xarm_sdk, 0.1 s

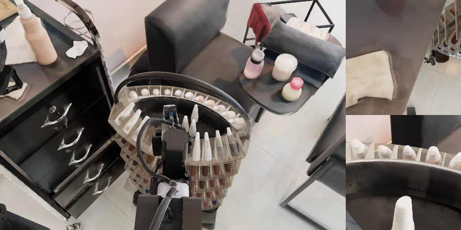R 407 -82 794, 84 40 -38, 43 -90 0, 36. L 278 280 996, 45 1 -89, 2 -100 0, 92. Camera 6 -242 1522, 51 19 -84, 35 -94 0
right.set_servo_cartesian([407.2, -81.8, 794.0, -179.7, -67.9, 24.9])
right.set_gripper_position(332)
left.set_servo_cartesian([277.8, 280.5, 996.4, -179.8, -27.0, 1.1])
left.set_gripper_position(850)

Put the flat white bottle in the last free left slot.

right.set_servo_cartesian([427.5, -73.6, 791.0, -180.0, -69.0, 25.1])
right.set_gripper_position(335)
left.set_servo_cartesian([277.8, 280.6, 996.6, -179.8, -27.0, 1.1])
